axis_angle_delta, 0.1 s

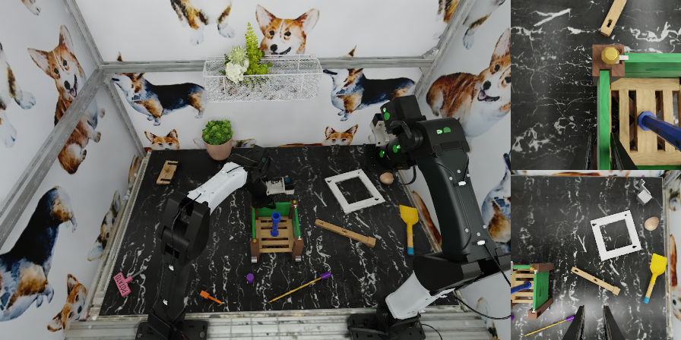R 331 -263 349, 48 0 -88, -1 -100 0, 18. L 367 -5 113, -2 -49 -87, -100 1 2, 19. Camera -130 61 891, 64 -1 -76, -3 -100 -1

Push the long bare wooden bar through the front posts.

right position: -0.2 0.0 -2.7; rotation: -0.36 0.49 0.80 7.8; gripper: 2.3
left position: 0.0 1.2 2.1; rotation: -0.45 0.19 -0.87 0.6; gripper: 1.7
